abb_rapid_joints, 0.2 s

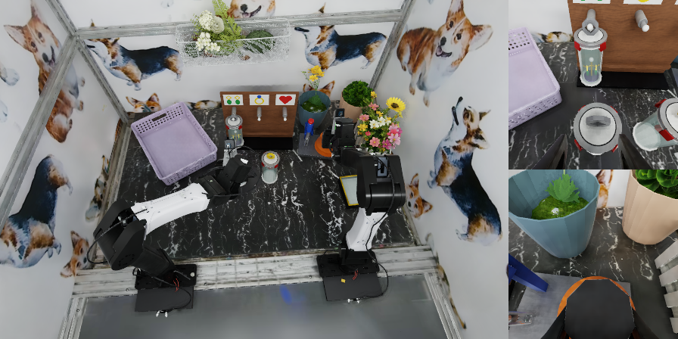R joints -4 102 55 12 2 2, 485 -337 103, 82 -8 -57, -9 -100 1, 45. L joints -52 86 57 -12 -41 -30, 328 57 190, 87 -6 -49, -5 -100 2, 46. Camera -197 1 977, 52 -1 -85, -6 -100 -2
T_ROB_R: MoveAbsJ [-4.4,101.6,54.9,12.5,2.0,2.2], vmax, fine, tool0;
T_ROB_R: g_MoveTo 45.0;
T_ROB_L: MoveAbsJ [-52.2,85.9,57.1,-11.6,-40.6,-30.0], vmax, fine, tool0;
T_ROB_L: g_MoveTo 46.2;

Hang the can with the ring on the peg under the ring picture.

T_ROB_R: MoveAbsJ [-4.4,103.6,53.6,15.6,2.1,2.2], vmax, fine, tool0;
T_ROB_R: g_MoveTo 0.0;
T_ROB_L: MoveAbsJ [-49.4,90.8,58.1,-6.7,-37.3,-26.4], vmax, fine, tool0;
T_ROB_L: g_MoveTo 47.1;
